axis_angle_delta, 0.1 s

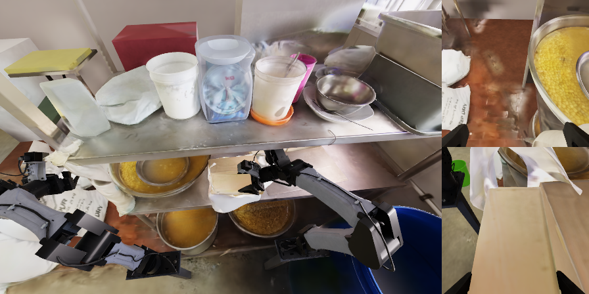R 233 -74 196, 10 84 -54, 99 -11 0, 76. L 274 583 307, 84 -1 -54, 0 -100 2, 92. Camera -101 26 827, 65 -4 -76, -9 -100 -2

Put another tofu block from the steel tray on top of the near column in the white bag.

right position: -0.2 0.0 0.0; rotation: 0.18 0.98 0.05 1.3; gripper: 7.3
left position: 0.0 0.0 0.0; rotation: -0.93 -0.34 0.11 0.1; gripper: 9.2
